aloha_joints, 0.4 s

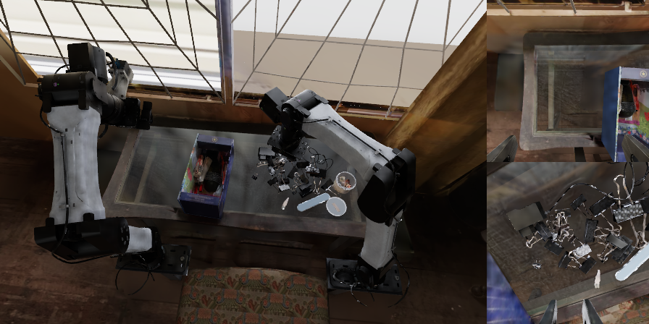R joints 43 113 107 -80 6 68, 302 -57 155, 12 -2 -99, -43 -90 -3, 24. L joints 13 77 98 -83 6 12, 279 355 310, 48 1 -88, -1 -100 -2, 95. Camera -141 46 867, 50 3 -87, 8 -100 2
[0.221, 1.343, 1.716, -1.454, 0.097, 0.204, 1.00, 0.748, 1.980, 1.871, -1.388, 0.107, 1.181, 0.26]

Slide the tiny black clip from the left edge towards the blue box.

[0.221, 1.343, 1.716, -1.454, 0.097, 0.204, 1.00, 0.814, 2.198, 2.021, -1.383, 0.039, 1.365, 0.25]
